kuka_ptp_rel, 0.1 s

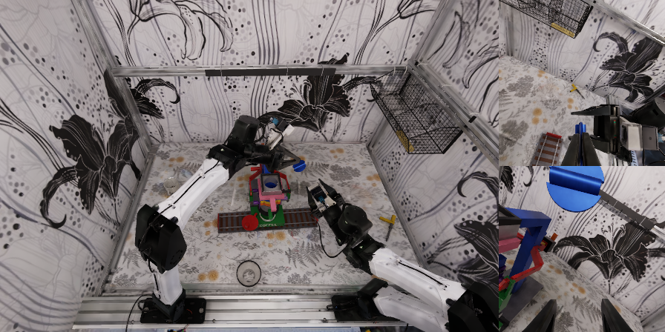R joints 32 57 20 36 13 -31, 315 -157 253, 95 32 -1, 28 -82 50, 45. L joints -32 105 102 -22 52 -7, 339 -81 361, 4 -96 -29, -90 -16 40, 4. Camera -129 58 897, 64 0 -77, -1 -100 -1

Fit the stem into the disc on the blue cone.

R: PTP_REL {A1 -1.63, A2 0.09, A3 1.22, A4 -4.69, A5 -0.18, A6 -0.86}
R: GRIP(44.1)
L: GRIP(0.0)
